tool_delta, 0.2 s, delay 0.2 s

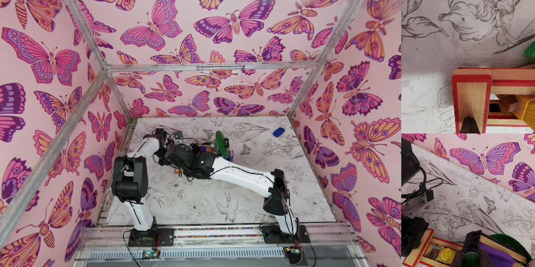R -61 627 424, -11 49 86, 90 -31 30, 17. L -145 827 444, 41 91 1, 91 -41 1, 0. Camera 888, -1 78 62, 100 1 0

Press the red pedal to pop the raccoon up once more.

R494498504498498497498 L497497503501498499500
